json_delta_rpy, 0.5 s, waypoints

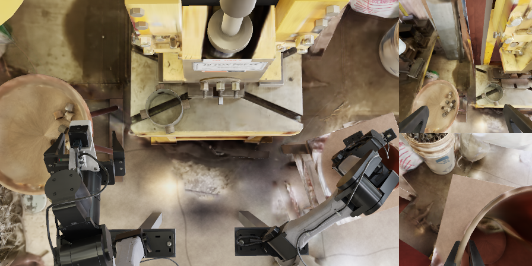R 283 -533 -128, 26 -59 -76, -88 -47 7, 11. L 270 233 470, 82 8 -57, 3 -100 -9, 92. Camera 208 35 1365, 8 -2 -100, -1 -100 2

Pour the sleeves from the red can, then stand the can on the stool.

{"right": {"position": {"x": -2.8, "y": -3.9, "z": -13.0}, "rotation": {"roll": -0.9, "pitch": 2.5, "yaw": 1.3}, "grip": 0.00}, "left": {"position": {"x": 0.3, "y": 0.0, "z": 0.0}}}
